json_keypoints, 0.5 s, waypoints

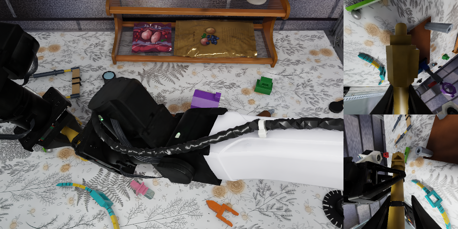R 216 147 156, 32 73 -61, -4 -63 -78, 41. L 254 180 135, 12 -44 -89, 67 -63 40, 26. Camera -30 4 590, 59 -2 -81, -2 -100 1
{"right": {"points": [177.8, 59.1, 228.8, 217.2, 165.9, 179.9, 214.5, 127.6, 132.3]}, "left": {"points": [239.7, 232.5, 241.8, 269.0, 165.7, 143.8, 238.4, 194.4, 125.8]}}

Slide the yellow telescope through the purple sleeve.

{"right": {"points": [179.5, 63.4, 232.5, 218.0, 169.4, 182.7, 215.7, 134.5, 138.6]}, "left": {"points": [240.2, 232.3, 242.0, 260.7, 173.3, 139.0, 247.3, 185.9, 131.1]}}
